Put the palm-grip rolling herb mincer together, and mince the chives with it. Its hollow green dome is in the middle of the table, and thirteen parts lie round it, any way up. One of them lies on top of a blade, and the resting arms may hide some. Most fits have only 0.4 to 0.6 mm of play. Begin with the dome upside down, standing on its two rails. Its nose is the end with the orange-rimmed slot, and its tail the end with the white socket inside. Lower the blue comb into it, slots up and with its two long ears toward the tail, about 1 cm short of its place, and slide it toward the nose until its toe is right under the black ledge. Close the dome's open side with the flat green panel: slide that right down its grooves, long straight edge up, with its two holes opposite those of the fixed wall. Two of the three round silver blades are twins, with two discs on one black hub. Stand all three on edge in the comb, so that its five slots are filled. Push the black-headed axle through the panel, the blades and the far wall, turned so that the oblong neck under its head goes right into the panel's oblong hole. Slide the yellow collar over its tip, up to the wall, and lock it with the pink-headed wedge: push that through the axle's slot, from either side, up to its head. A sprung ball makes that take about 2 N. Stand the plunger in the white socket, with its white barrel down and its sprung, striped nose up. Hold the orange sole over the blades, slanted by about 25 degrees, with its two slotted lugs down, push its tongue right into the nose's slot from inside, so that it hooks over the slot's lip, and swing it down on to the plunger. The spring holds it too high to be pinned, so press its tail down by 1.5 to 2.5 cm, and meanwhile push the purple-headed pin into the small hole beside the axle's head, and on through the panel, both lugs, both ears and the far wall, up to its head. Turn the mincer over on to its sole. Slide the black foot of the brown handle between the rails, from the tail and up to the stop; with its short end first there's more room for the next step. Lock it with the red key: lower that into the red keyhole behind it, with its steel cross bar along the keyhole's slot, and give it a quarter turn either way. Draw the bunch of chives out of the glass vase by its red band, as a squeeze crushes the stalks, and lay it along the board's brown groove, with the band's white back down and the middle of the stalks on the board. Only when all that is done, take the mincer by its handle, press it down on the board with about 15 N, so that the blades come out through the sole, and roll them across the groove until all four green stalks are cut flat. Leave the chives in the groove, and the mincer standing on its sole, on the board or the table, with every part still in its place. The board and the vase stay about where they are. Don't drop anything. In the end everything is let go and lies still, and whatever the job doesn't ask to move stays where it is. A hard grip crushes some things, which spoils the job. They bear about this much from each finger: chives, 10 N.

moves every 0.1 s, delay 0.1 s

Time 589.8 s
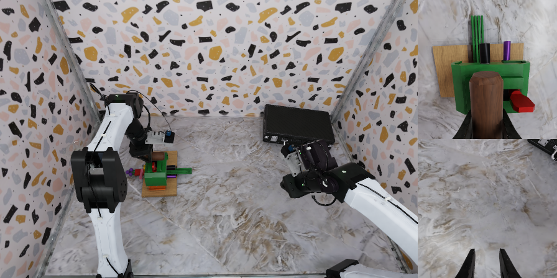C548 R567671355480585549591499541028 L453679385525597500505499400030

L502500497
L501500497
L501501497
L501501497
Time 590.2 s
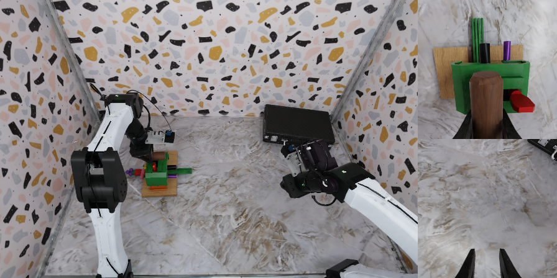C548 R567671355480585549591499541028 L454680385526597500505498400030

L501501497
L500500498
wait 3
L503505500
L505511500
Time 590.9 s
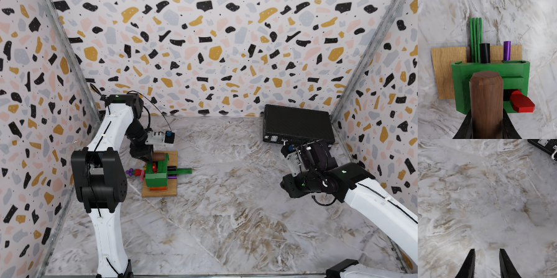C548 R567671355480585549591499541028 L454680384526597499505498400030

L504514502500499500490
L503512505
L503511506
L502512507
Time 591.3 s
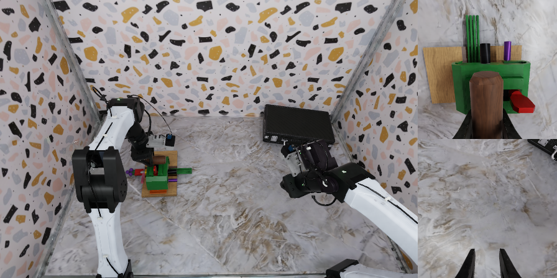C548 R567671355480585549591499541028 L454684383526596497506495400030

L502509506
L502510506
L501513507503500500490
L501513507
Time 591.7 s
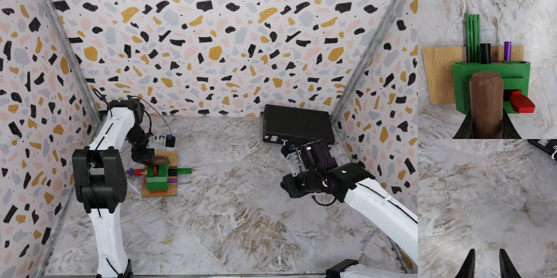C548 R567671355480585549591499541028 L454685383527596498506496400030

L501513510503500501490
L500513514504500501490
L500513514504500501490
L500513514504500501490
L500513514504500501490
L500513514504500501490
